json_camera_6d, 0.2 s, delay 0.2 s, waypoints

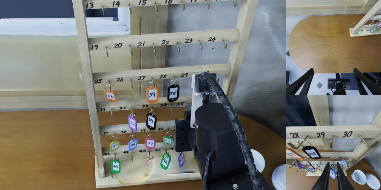R 97 26 802, -11 -50 86, 99 -7 8, 17. L -279 173 662, -2 17 99, 100 0 2, 93. Camera 949, 1 -62 -78
{"right": {"position": [0.097, 0.026, 0.802], "rotation": [-0.022, -0.863, -0.505, 0.994, -0.073, 0.082], "gripper": 0.017}, "left": {"position": [-0.279, 0.173, 0.662], "rotation": [-0.001, -0.986, 0.167, 1.000, 0.002, 0.018], "gripper": 0.093}}

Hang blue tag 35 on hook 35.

{"right": {"position": [0.095, 0.032, 0.817], "rotation": [-0.029, -0.875, -0.483, 0.994, -0.076, 0.078], "gripper": 0.013}, "left": {"position": [-0.279, 0.173, 0.662], "rotation": [-0.001, -0.986, 0.167, 1.000, 0.002, 0.018], "gripper": 0.093}}
